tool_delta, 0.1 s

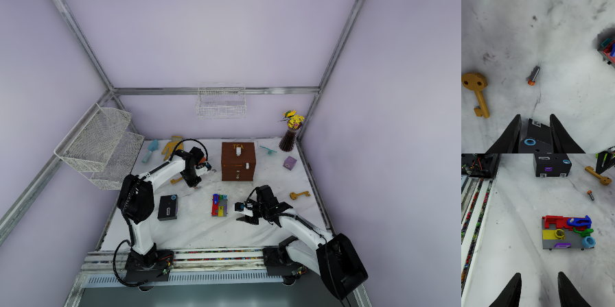R 41 813 279, -78 62 8, 2 -9 100, 40. L -200 814 447, -4 100 5, 61 7 -79, 31. Camera 904, 0 78 63, 100 0 0

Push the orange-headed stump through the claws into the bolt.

R500500500500500500499 L519497518496491545499
